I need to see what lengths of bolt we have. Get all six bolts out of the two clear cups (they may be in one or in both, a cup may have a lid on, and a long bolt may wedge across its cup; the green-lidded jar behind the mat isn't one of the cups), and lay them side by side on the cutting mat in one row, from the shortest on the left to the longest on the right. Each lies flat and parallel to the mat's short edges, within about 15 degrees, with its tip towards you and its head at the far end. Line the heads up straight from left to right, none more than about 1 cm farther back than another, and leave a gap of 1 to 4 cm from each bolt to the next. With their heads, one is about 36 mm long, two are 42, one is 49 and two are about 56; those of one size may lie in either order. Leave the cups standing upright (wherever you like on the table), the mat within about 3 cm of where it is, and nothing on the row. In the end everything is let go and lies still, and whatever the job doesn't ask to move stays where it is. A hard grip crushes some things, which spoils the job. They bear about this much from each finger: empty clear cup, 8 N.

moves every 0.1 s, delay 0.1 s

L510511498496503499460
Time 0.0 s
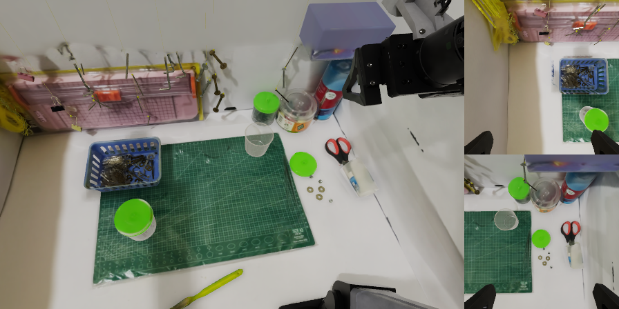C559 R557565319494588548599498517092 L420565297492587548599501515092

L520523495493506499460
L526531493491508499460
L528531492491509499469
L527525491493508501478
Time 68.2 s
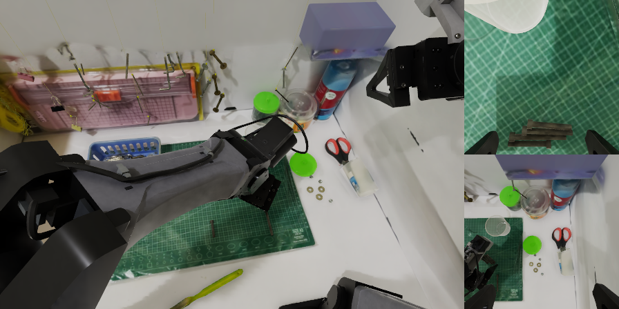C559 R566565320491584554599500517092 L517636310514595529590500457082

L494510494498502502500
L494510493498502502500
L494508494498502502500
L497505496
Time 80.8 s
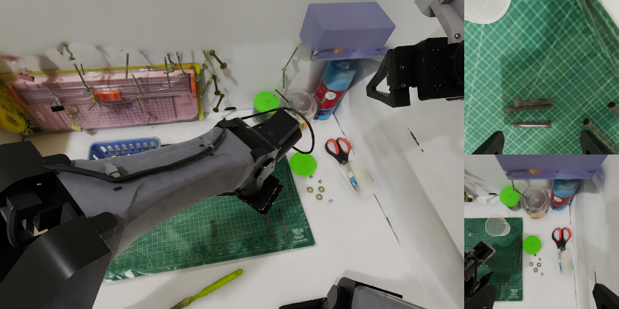C559 R566565320491584554599500517092 L518632306515597519584498446072

L493486506507495499500
L493486505507496499500
L493487505506496499500
L494487505506497499500
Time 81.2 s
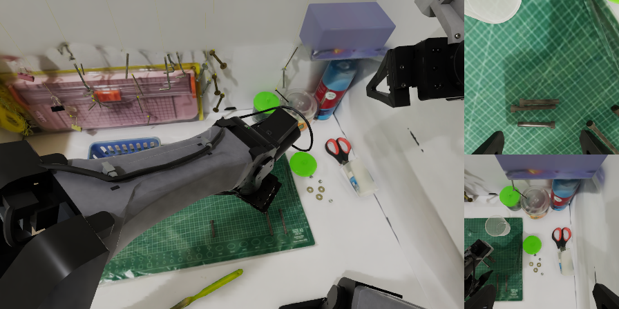C559 R566565320491584554599500517092 L517632306514597520585499448072

L496488506506497499500
L498492506505498499500
L499498504
L500502502
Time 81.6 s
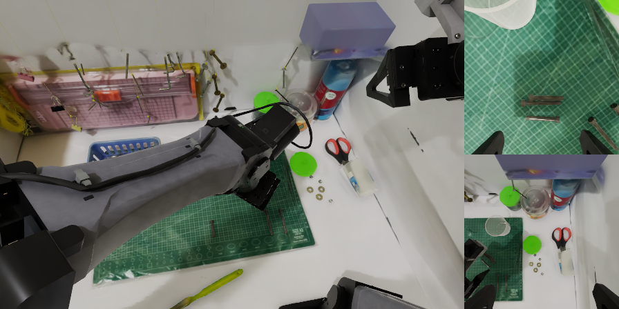C559 R566565320491584554599500517092 L516628307514596526587500450072

hold
hold
hold
hold
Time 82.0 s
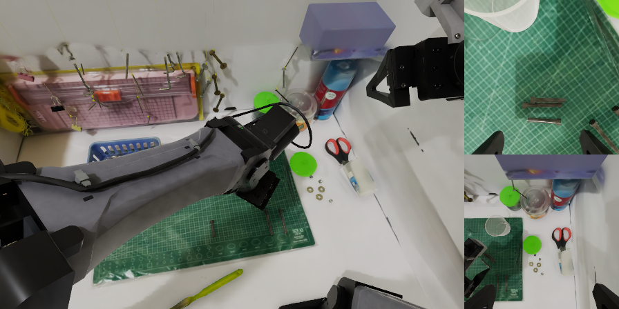C559 R566565320491584554599500517092 L516628308514595526587501450072

hold
L502509501
L503516504
L504520505
L504524505
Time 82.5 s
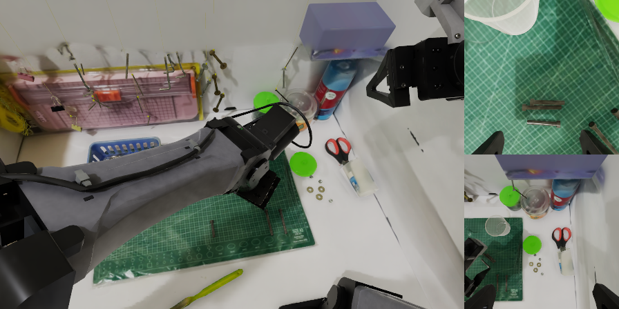C559 R566565320491584554599500517092 L516628309516595528587500450072

L503527503497501502500
L502527502497501502500
L501524501497501502500
L501522500497501502500
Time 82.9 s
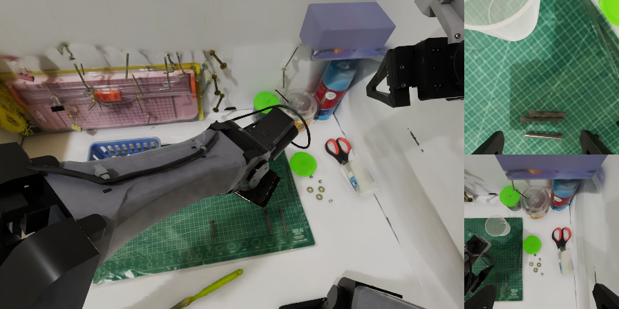C559 R566565320491584554599500517092 L517632310516595528587500451072

L501523499497501502500
L500525498497501502500
L500524497497501502500
L500521497497501502500
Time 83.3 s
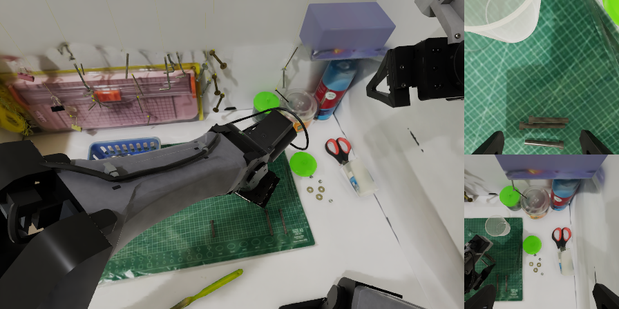C559 R566565320491584554599500517092 L517634311516595528587500451072

L501517498497501502500
L500516497497501502500
L500516497497501502500
L500514497497501502500
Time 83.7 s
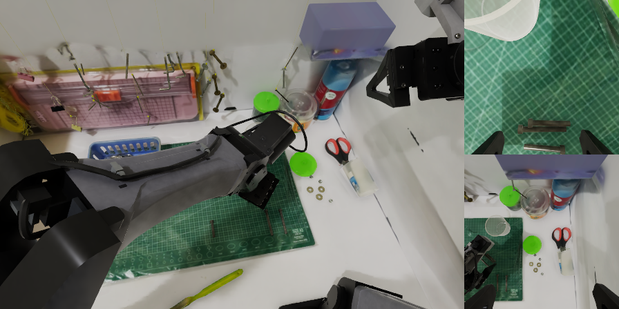C559 R566565320491584554599500517092 L517636311515595528587500451072

L500508497498501501500
L501503498
hold
hold
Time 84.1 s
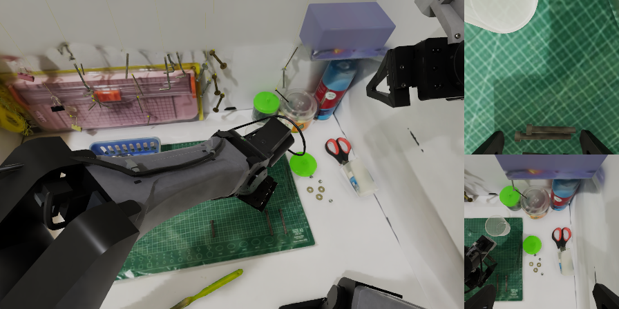C559 R566565320491584554599500517092 L517639310514595527587501451072

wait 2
L501501499499501500466
L501503499499501500466
L500503499500501500482
L500503500500501500490
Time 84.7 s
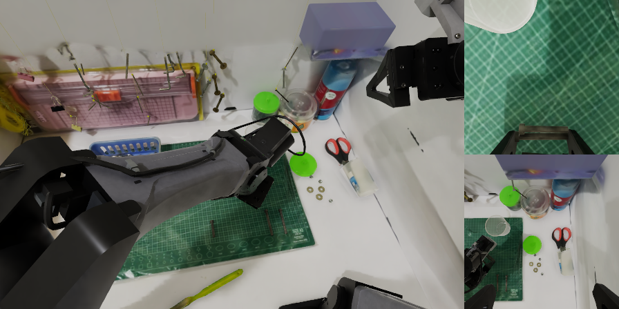C559 R566565320491584554599500517092 L517639310515595526587500451048

L500503499500501501490
L499503499499500501490
L499503499
L499503499
L499503499
L499503499
L500503499
L500503499
L499503499
L499502500
L499502499
L500498500
L501493500
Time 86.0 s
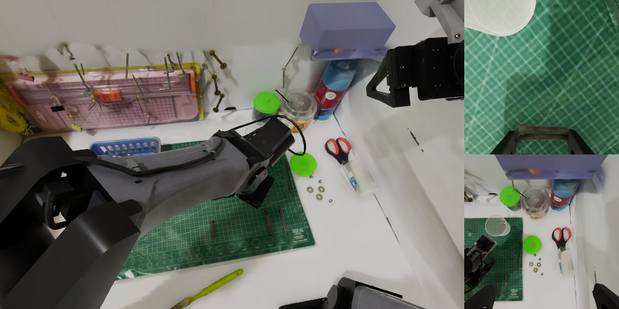C559 R566565320491584554599500517092 L518639311515595527587500450048

L500482500
L500470500
L499471500
L501473501
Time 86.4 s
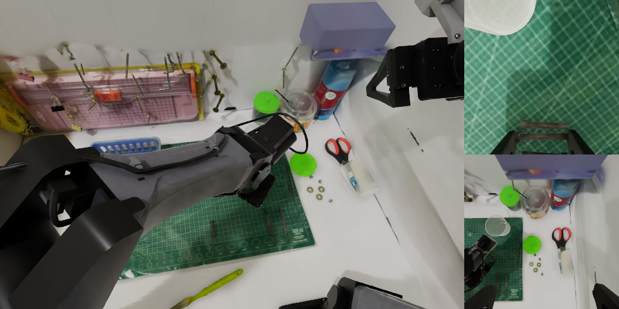C559 R566565320491584554599500517092 L517637311512596524587501450048

L501478501502500498490
L502479502503500497490
L503478503503500497490
L504478504504500496490
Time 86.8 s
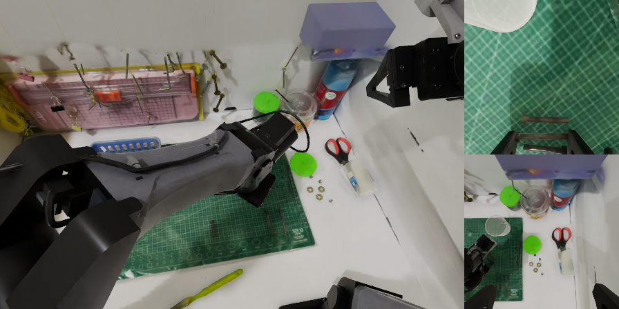C559 R566565320491584554599500517092 L517637310511597523587502450048

L504478504504500496490
L504479504504500496490
L504481504503500497490
L503487503502500498490
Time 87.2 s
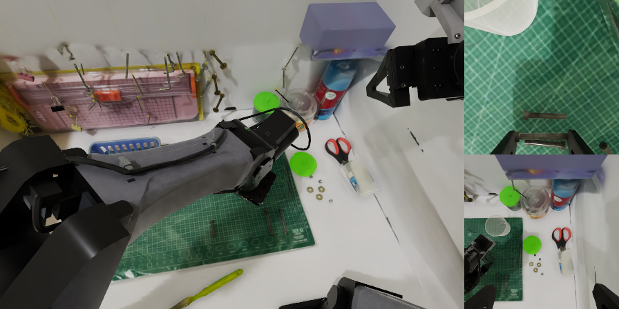C559 R566565320491584554599500517092 L517634310513596525587501450048

L501496501
L499502499
L498504498
L499504499
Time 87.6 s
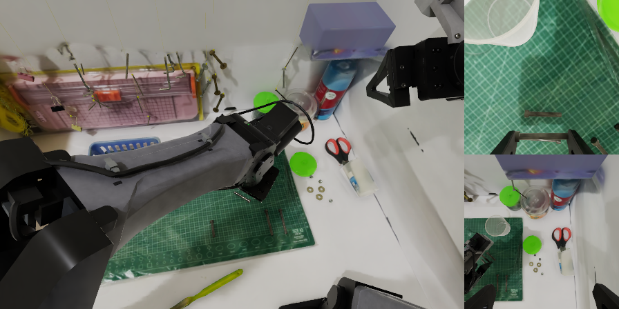C559 R566565320491584554599500517092 L518631311515595527587500450048

L499504499
L499503499
L499503499
L499503499
L499503499
L499503499
L499503499
L500503493500508500490
L502504487500515500490
L503504481500521500490
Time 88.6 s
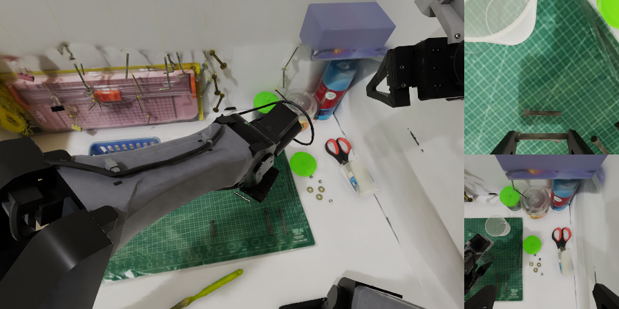C559 R566565320491584554599500517092 L518632310514596525585501448048

L506498482501524499490
L511493484503526497490
L513492483503527496490
L513494482503528496490
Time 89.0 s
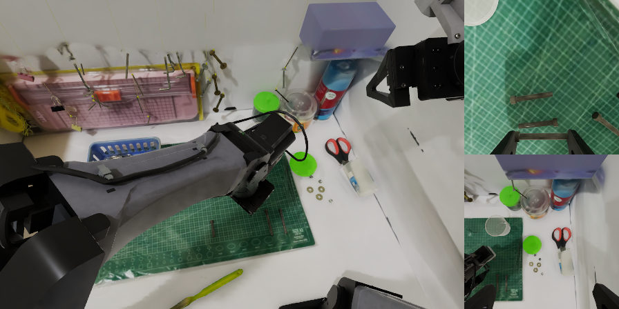C559 R566565320491584554599500517092 L517633304517597518571501430048

L512496481503528496490
L512496482503528496490
L513496482503527496490
L513496482503527495490
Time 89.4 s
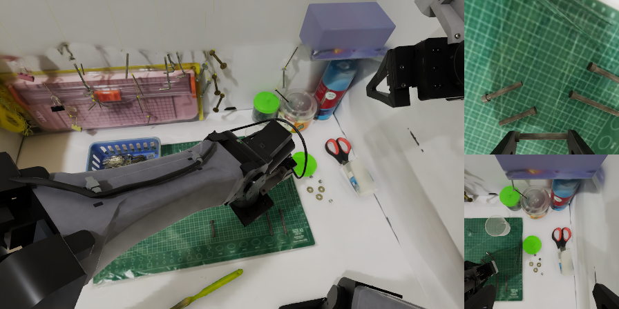C559 R566565320491584554599500517092 L518633298522597513551500414048

L513496481502527495490
L512499482502526496490
L511501484502523496490
L509502487502517496490
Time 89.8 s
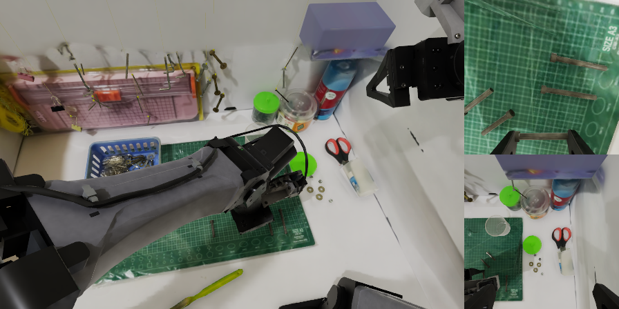C559 R566565320491584554599500517092 L520634293525597507530499405048

L507504491501512496490
L508503495502508496490
L508504497502506496490
L508507497502505496490
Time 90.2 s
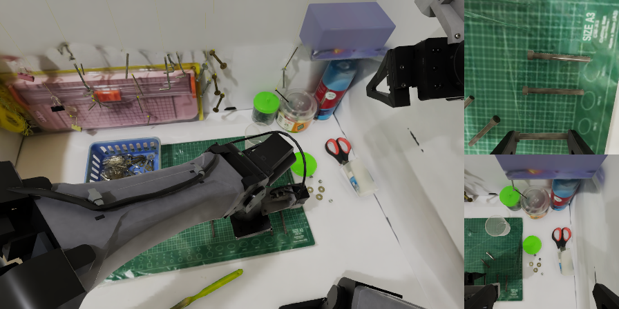C559 R566565320491584554599500517092 L520636291526596505522499402048

L507509496501505497490
L507509497501504497490
L507507497501504497490
L507506497500503497490
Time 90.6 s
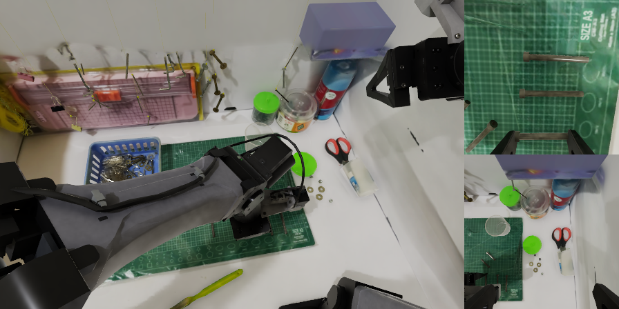C559 R566565320491584554599500517092 L520637291527596505520500402048

L506506497500503498490
L506505497500502498490
L506505497
L504505497
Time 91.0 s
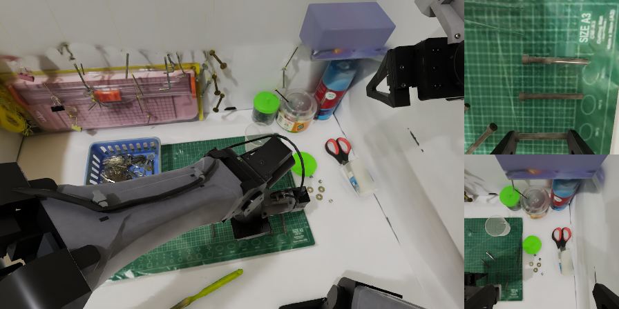C559 R566565320491584554599500517092 L521637291528596506519500402048

L502505498
L501504499
L500503499
L500503499
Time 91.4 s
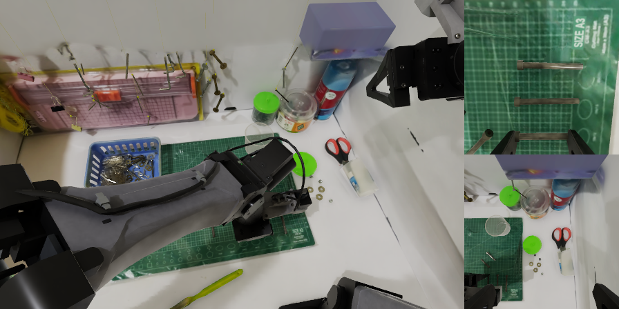C559 R566565320491584554599500517092 L522637291530595506518500402048

L499503499
L499503499
L499503499
L499502499
L499501500
